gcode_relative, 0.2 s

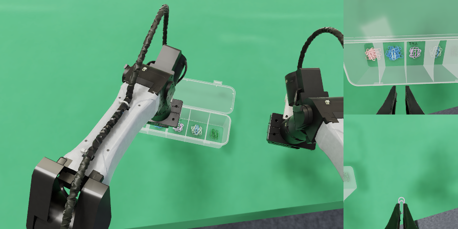R 271 -263 114, 18 -9 -98, -35 -94 2, 7. L 356 23 108, 13 -6 -99, -35 -94 1, 15. Camera 63 33 797, 40 -5 -91, -12 -99 0

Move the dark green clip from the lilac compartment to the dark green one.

T1 G91 G1 X-4.1 Y-6.6 Z0.8 A-0.3 B-0.1 C0.1 S0.0
T2 G91 G1 X-1.8 Y-9.8 Z-1.1 A-0.1 B0.1 C-0.1 S14.7
